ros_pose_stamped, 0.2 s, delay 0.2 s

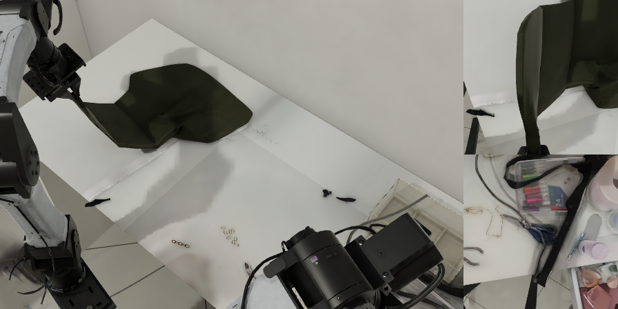R 272 -241 310, 45 1 -89, 2 -100 0, 95. L 191 422 221, 25 9 -96, 97 3 26, 9. Camera -34 -338 985, 39 47 -80, 77 -64 0
right_pose: {position: {x: 0.2720, y: -0.2408, z: 0.3103}, orientation: {x: -0.973, y: -0.008, z: -0.230, w: 0.004}}
right_gripper: {position: 0.0946}
left_pose: {position: {x: 0.1907, y: 0.4224, z: 0.2215}, orientation: {x: 0.685, y: 0.716, z: 0.121, w: 0.063}}
left_gripper: {position: 0.0092}

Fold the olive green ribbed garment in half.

left_pose: {position: {x: 0.3051, y: 0.4334, z: 0.2886}, orientation: {x: 0.668, y: 0.708, z: 0.190, w: 0.130}}
left_gripper: {position: 0.0000}
